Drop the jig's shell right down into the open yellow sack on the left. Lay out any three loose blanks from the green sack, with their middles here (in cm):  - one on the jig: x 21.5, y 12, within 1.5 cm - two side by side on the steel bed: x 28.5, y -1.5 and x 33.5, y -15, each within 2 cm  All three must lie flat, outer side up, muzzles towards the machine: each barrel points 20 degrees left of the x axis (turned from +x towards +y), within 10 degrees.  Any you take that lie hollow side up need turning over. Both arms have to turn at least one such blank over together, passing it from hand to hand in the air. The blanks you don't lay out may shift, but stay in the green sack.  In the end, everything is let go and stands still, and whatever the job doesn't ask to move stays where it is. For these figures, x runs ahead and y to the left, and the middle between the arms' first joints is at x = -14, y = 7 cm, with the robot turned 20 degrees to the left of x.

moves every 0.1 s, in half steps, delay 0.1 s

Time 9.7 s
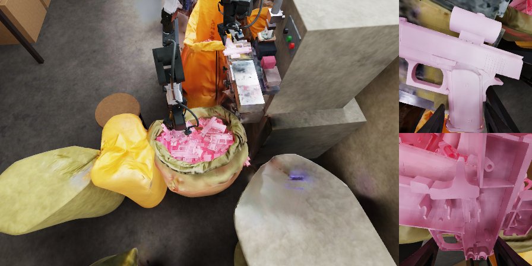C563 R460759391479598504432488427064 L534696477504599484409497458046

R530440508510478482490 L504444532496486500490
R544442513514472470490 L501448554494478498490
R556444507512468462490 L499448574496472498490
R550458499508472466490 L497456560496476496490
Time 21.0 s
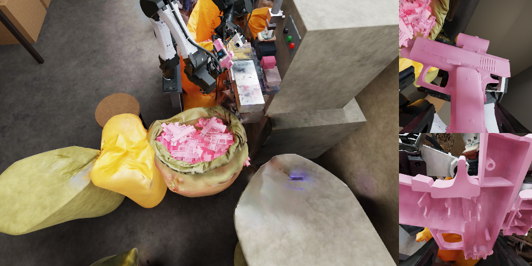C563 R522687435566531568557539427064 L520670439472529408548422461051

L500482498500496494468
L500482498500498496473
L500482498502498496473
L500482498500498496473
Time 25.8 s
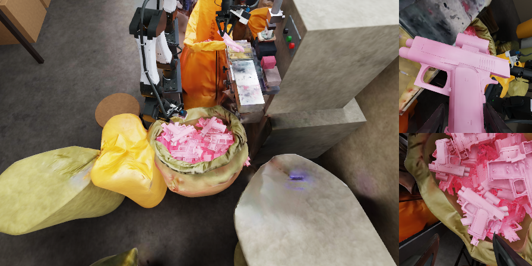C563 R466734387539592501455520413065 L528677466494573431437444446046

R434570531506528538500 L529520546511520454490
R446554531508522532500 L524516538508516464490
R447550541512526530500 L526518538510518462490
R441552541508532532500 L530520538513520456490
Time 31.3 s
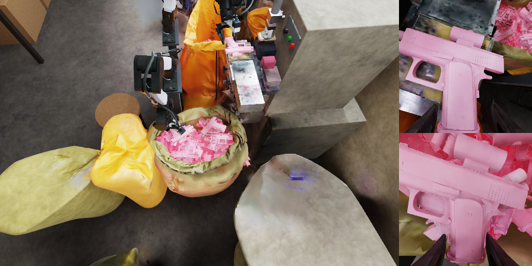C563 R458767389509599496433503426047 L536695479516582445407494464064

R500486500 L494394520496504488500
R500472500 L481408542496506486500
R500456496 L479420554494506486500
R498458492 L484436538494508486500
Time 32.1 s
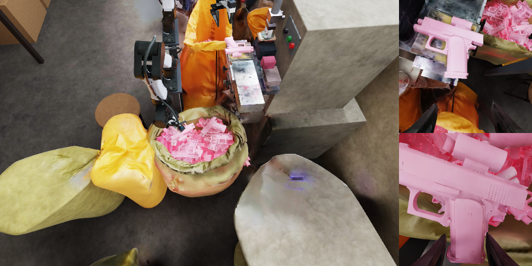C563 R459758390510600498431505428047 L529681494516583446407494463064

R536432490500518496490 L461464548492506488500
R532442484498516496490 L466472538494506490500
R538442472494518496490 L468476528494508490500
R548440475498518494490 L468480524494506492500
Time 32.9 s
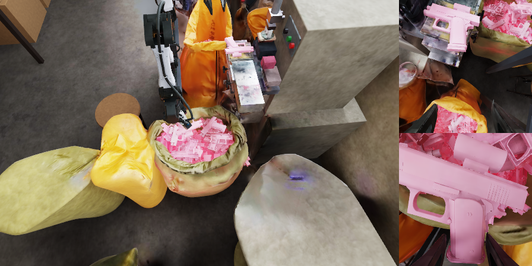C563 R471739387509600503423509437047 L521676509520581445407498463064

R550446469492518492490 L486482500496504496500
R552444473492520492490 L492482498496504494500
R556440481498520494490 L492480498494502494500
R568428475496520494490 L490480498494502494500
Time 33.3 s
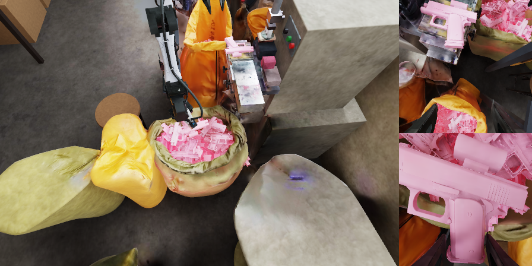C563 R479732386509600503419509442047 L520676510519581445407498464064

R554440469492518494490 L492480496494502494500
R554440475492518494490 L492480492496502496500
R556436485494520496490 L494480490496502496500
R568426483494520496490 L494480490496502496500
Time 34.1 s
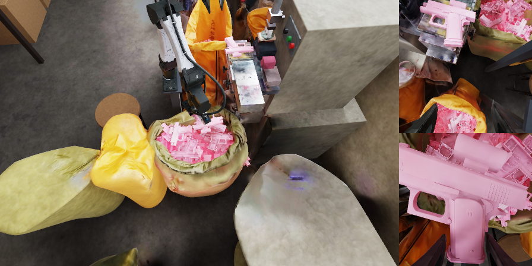C563 R496716384509600503413509452047 L519676511519581444406497465064

R552438483490518498490 L498480492496500494500
R550440489490520498490 L496480492496500496500
R552438497490520498490 L494480490496500496500
R568430497488518498490 L496480490496500496500
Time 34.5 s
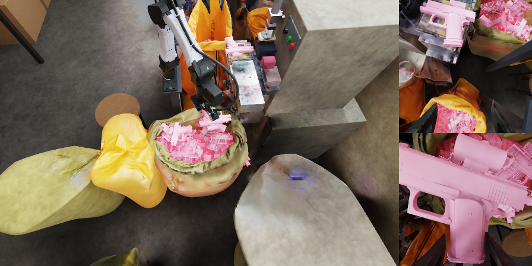C563 R504709384508600501410508457047 L519676511519581444406497465064

R552442493488516498490 L496480492496500496500
R552446497490516498490 L496480492496500496500
R552448507492516500490 L496480492496500494500
R568444511490514500490 L496480492496502494500
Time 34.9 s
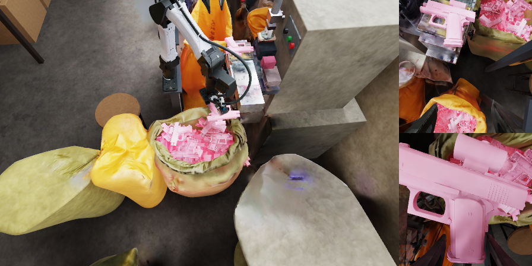C563 R514700386507600497408506462047 L519676511519581444406497465064

R552458505492514500490 L496480490496502496500
R550464511492512500490 L496482492496500496500
R552466517492510502490 L498482492496500496500
R568460525490508502490 L496482492496500496500
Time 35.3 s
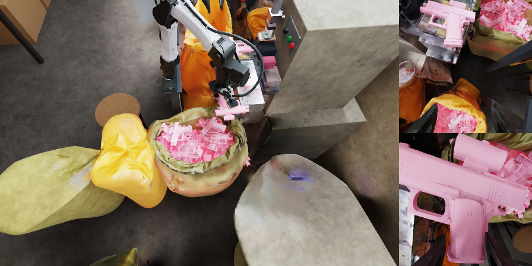C563 R523694389507600495407505464047 L519676511519581444406498465064

R572460529490508500490 L496482490496500496500
R572464531490508500490 L496482490496500496500
R562472529490506500490 L496482492
R562478531488504500490 L496482490
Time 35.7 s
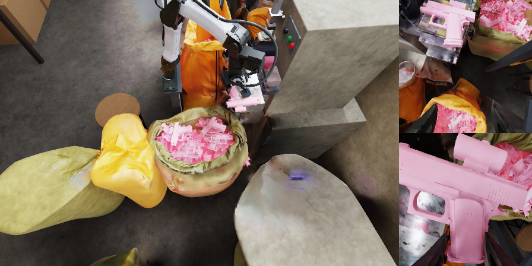C563 R536689396506599492407503463047 L519676511519581444406498465064

R558482533488504502490 L496482490
R548486525490504500490 L494482490
R540494519490504500490 L494482490
R534498514490504500490 L494482492
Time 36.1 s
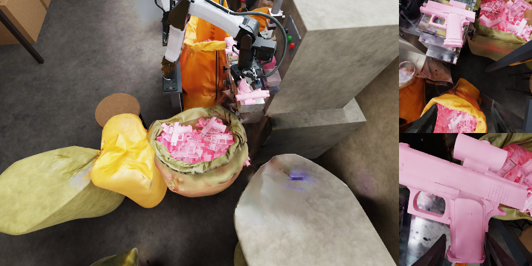C563 R544688402506599489407501462047 L519676511519581444406498465064

R530500512490502500490 L496482490
R518508504492502500490 L496482490
R508510496494504500490 L494482492
R504514492494504498490 L496482492
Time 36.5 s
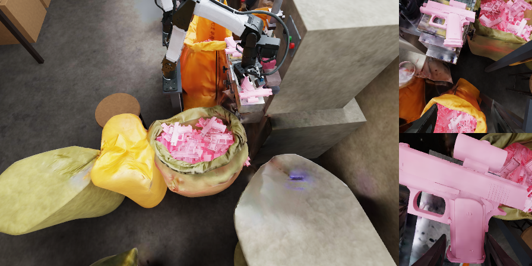C563 R548690405505599487407499462047 L519676511519581444406498465064

R502514494494502500490 L496482492
R494520496 L496482492496500496500
R492522498 L496482490
R492526498 L496482490
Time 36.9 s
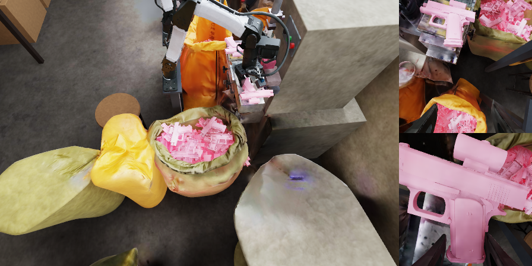C563 R549692405506599486407501463047 L519676511519581444406498465064

R492520498 L494482490
R492518498 L496482490
R494516498 L494482490
R494514498 L494482492
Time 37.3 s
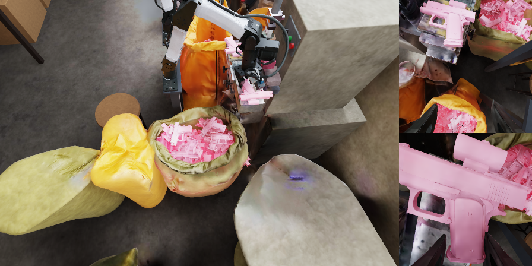C563 R549694405506599486407500463047 L519676511519581444406498465064

R494512498 L496482490
R494510498 L496482490
R492510498 L494482492
R494510498 L494482492
R494510498 L496482490
R494508498 L496482490
R494508498 L494482492
R494508498 L496482492
R494508498 L496482490
R494508498 L496482492
R494506498 L494482492
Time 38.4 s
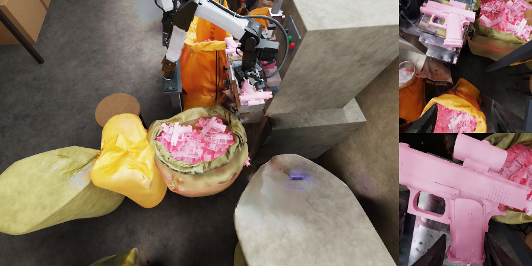C563 R548694405505599485407499463047 L519676511519581444406498465064

R496504498 L496482490
L496482490
L496482492
L494482490
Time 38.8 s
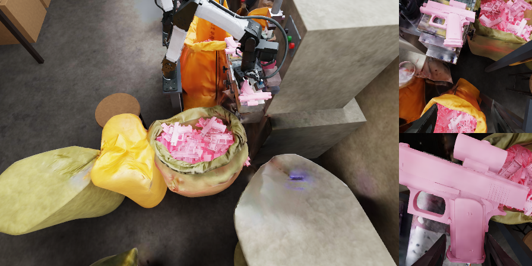C563 R548695404505599485407498463047 L519676511519581444406498465064

L496482490
L496482490
L494482490
L494482490
L494482490
L496482492
L496482490
L498484492
L498486492
L498486492
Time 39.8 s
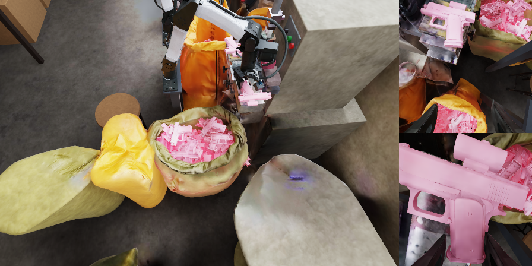C563 R548695404504599484407498463047 L519676511520580444406498465064

R502508502502500498490 L498486492
R502516506 L498486492
R500522508504498498490 L498486492
R500524510 L498488494
R502518508 L500490496
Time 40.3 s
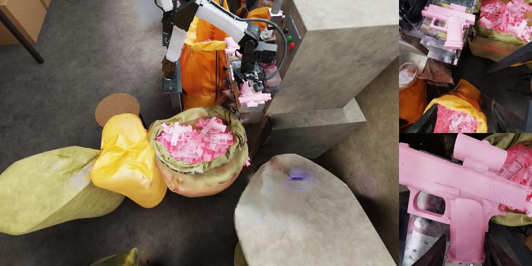C563 R548698404506599484407499463047 L519675510521580443406499465064

R502514508 L500494498
R502510506504498500518 L502496498
R500508508506498500518 L502496498
R502506508506498500515 L502496498
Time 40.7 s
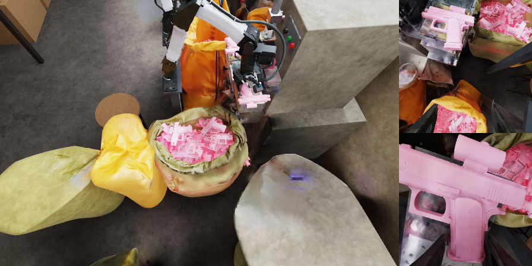C563 R548700405506599484407500463063 L519674510521579443406499465064

R502506508 L502496500
R502506506 L502496500
R502506506 L502496500
R502506508 L502496500
R502506508 L502496500
R502492506 L502496500
R500480506 L502496500
R502450506 L502496500
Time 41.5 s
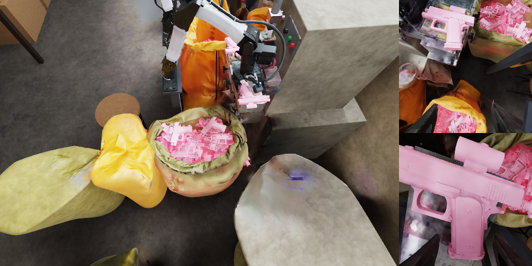C563 R547700405505599484407499463064 L519674510521579443406499465064

R510420504 L502496500
R512414494504512488500 L502496500
R500422488506526486500
R480440482510540488500
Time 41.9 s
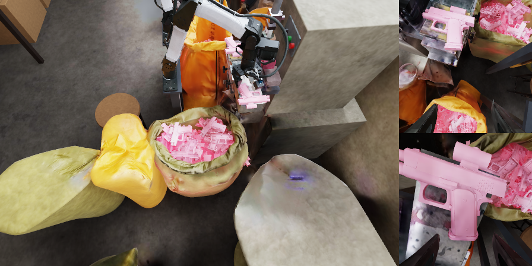C563 R546692405501599486406496466064 L519674510521579443407499465064

R472446476510550484500
R464458472508556484500
R456472475508556488500
R440500481510556492500
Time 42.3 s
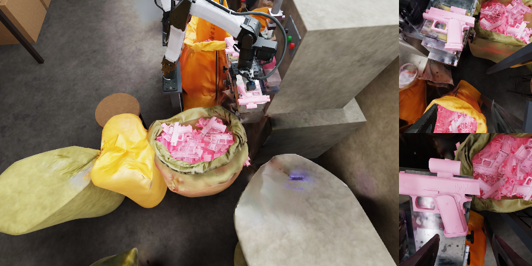C563 R541688400502599488400501490064 L519674510521579443407499464064

R434518483512556496500
R434530483510556496500
R440534481508554494500
R456520489506540492500
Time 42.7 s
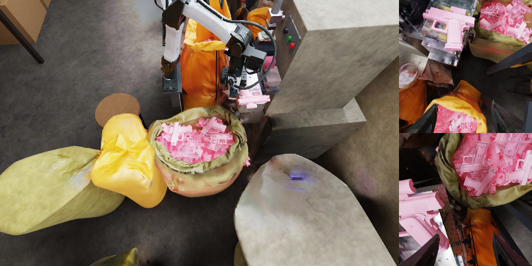C563 R530694397497600492401498515064 L519674510521579443407499464064

R458524491506538492500
R458532491504540492500
R456532491506536494500
R454538491506538494500
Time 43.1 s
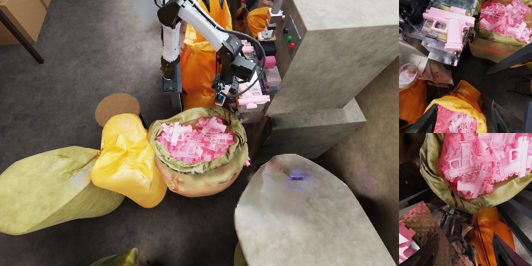C563 R521703395495600494407498537064 L519674510521579443407499464064

R456540491504538492500
R456540493504536494500
R454544495504538494500
R454548493504538494500
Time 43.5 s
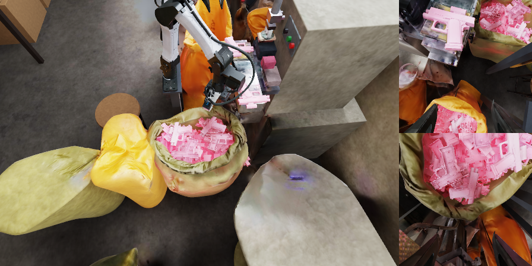C563 R514712393495600495415499553064 L519674510521579443407499464064

R452546495504538494500
R452548497504538494500
R452552499504538494500
R454552501506536494500
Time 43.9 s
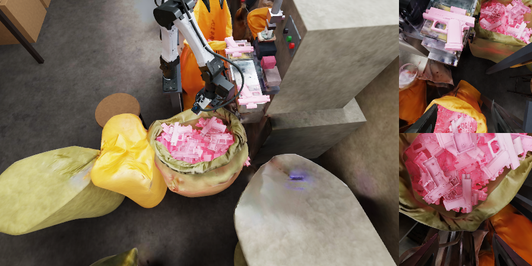C563 R506720392496600495426500567064 L519674510521579443407499464064

R452556503506538496500
R450564505506540496500
R452560509508536498500
R448560511508538498500
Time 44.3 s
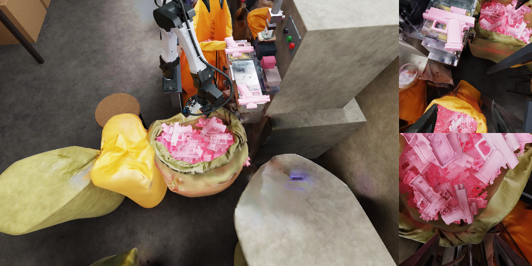C563 R499730391497600495440502580064 L519674510521579443407499464064

R450562509506540494500
R454552511508536496500
R454554515510540496500
R456556509506542494500
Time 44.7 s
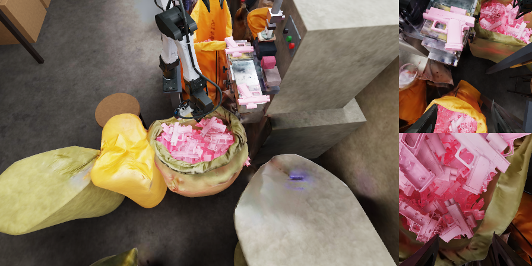C563 R490740392497600496457502590064 L519674510521579443407499464064

R464544512506534494500
R466540516508534494500
R474538508506534492500
R474536508506534492500
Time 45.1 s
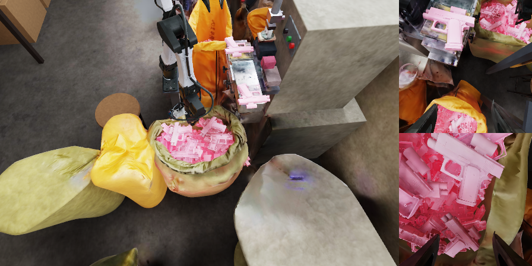C563 R484749392499600496477504597064 L519674510521579443407499464064

R482534512508522494500
R490530508506512494500
R494528506506506496500
R496522506506504496500
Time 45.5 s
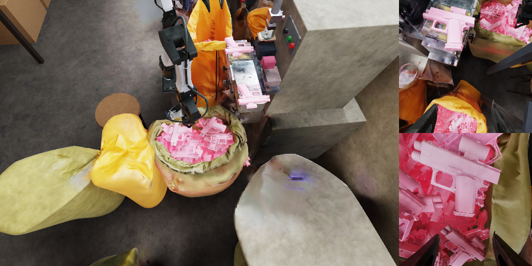C563 R481754392499600497485503599064 L519674510521579443407499464064

R498518506504502496500
R500516500
R498518502
R496516504506500496500
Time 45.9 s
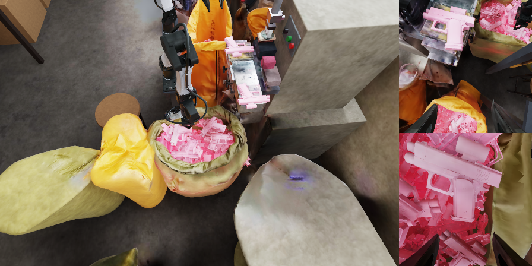C563 R480757392499600497486503599064 L519674510521579443407499464064

R498512504504500496500
R502510500
R504508498
R502506502
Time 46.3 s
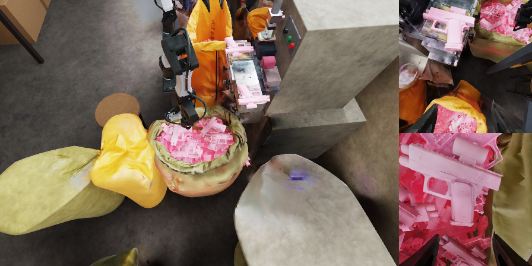C563 R480759393499600498487502599064 L519674510521579443407499464064

R502502500
hold
hold
R504502500
R504502500
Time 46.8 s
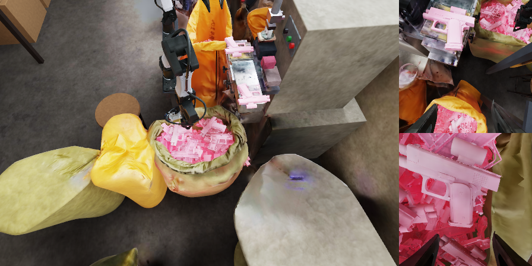C563 R479759393499600498487502599064 L519674510521579443407499464064

R504502500
hold
hold
hold
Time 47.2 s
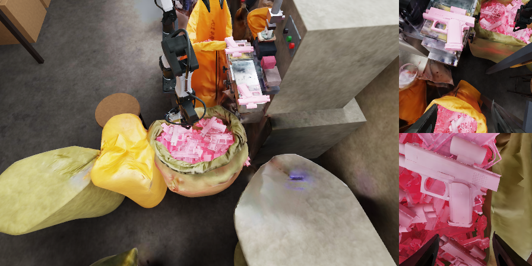C563 R480759393500600499487501599064 L519674510521579443407499464064

R502500496
R502500496
R502500496
R502500496
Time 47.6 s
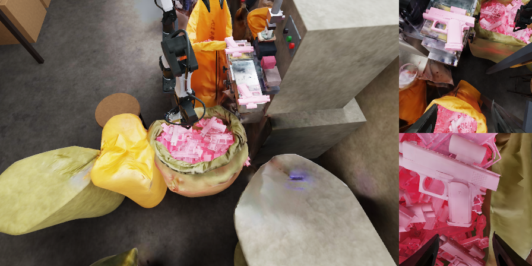C563 R480759394501600499486501599064 L519674510521579443407499464064

R502500496
R502500496
R502500496
R502500494
R502500496
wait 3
R498514496502502502500
R496530492
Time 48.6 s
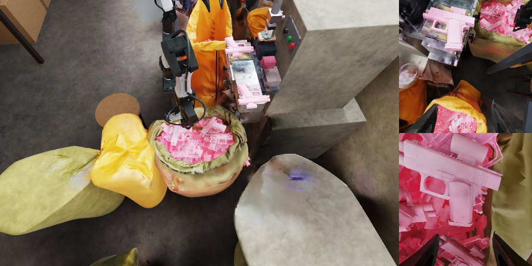C563 R480759393501600499486501599064 L519674510521579443407499464064

R494542488504504502500
R490546490506504502500
R492544490506504502500
R494540492
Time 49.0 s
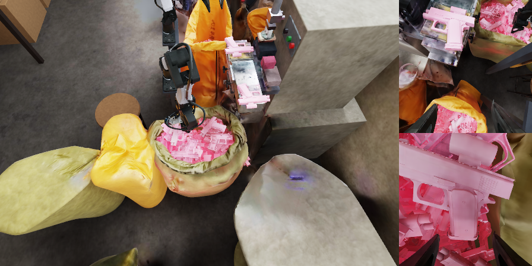C563 R479767391500600502489498599064 L519674510521579443407499464064

R498530496
R498522500
R498512502502500502460
R498506502502500502460
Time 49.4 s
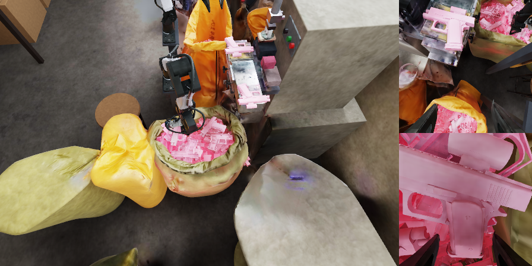C563 R479772390500600503489497599047 L519674510521579443407499464064

R498502502500500500472
R498500502500500500472
R498500504500500500472
R498500504
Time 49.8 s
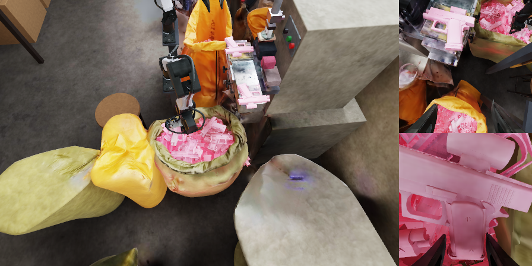C563 R479772390500600503489497599047 L519674510521579443407499464064

R498500504
R498500504
R498500504
R498494504
R498486504
R498470504
R498454502
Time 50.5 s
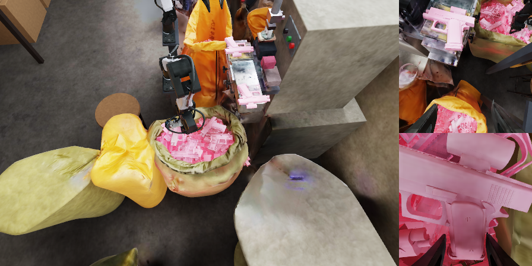C563 R479771391500600503489497599047 L519674510521579443407499464064

R510428508502492502490
R520414518506482502490
R534404524506470500490
R544398527504462498490
